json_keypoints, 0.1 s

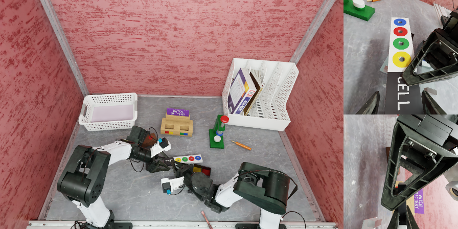R 254 44 89, 76 62 -19, 24 1 97, 10. L 263 77 75, -6 -85 -53, -95 -11 28, 59. Camera -128 71 884, 64 -2 -77, 0 -100 2
{"right": {"points": [163.3, -30.7, 111.6, 250.8, 44.0, 74.3, 257.9, 44.2, 103.3]}, "left": {"points": [269.6, 178.7, 138.8, 224.8, 72.8, 86.4, 300.5, 81.5, 64.2]}}

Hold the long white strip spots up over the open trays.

{"right": {"points": [162.9, -30.6, 114.4, 251.8, 44.3, 83.0, 256.4, 44.3, 102.4]}, "left": {"points": [267.2, 177.7, 162.9, 225.2, 74.4, 103.4, 301.8, 85.2, 84.0]}}
